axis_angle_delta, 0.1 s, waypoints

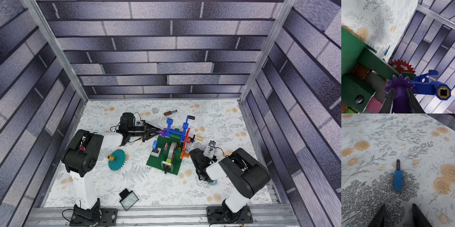R 300 -264 22, 73 -40 -55, -47 -88 2, 40. L 390 25 125, 16 -95 -26, 46 -16 87, 20. Camera -115 -36 903, 63 -1 -78, -2 -100 0

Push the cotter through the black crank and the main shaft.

right position: 0.4 0.1 1.0; rotation: -0.17 -0.94 -0.29 3.7
left position: 0.0 -0.1 0.1; rotation: -0.22 0.96 -0.14 0.3; gripper: 0.1
